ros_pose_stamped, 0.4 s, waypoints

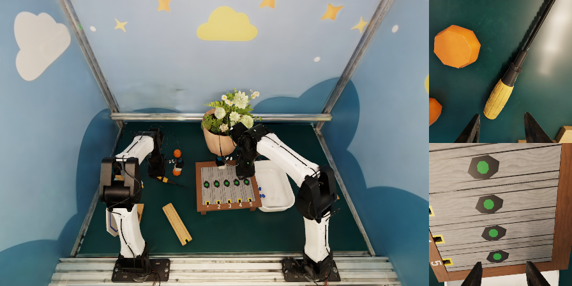R 332 -67 145, 2 10 -99, 100 -3 2, 48. L 374 291 52, -4 -4 -100, -99 -9 4, 45. Camera -125 58 890, 64 -1 -77, 0 -100 2
right_pose: {position: {x: 0.3324, y: -0.0666, z: 0.1451}, orientation: {x: -0.717, y: -0.696, z: -0.043, w: 0.027}}
right_gripper: {position: 0.0478}
left_pose: {position: {x: 0.3741, y: 0.2913, z: 0.0522}, orientation: {x: 0.740, y: -0.672, z: -0.002, w: 0.028}}
left_gripper: {position: 0.0448}

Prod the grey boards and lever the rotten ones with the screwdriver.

right_pose: {position: {x: 0.3330, y: -0.0666, z: 0.1447}, orientation: {x: -0.716, y: -0.697, z: -0.042, w: 0.027}}
right_gripper: {position: 0.0485}
left_pose: {position: {x: 0.3766, y: 0.2913, z: 0.0638}, orientation: {x: 0.959, y: -0.283, z: -0.008, w: 0.024}}
left_gripper: {position: 0.0455}
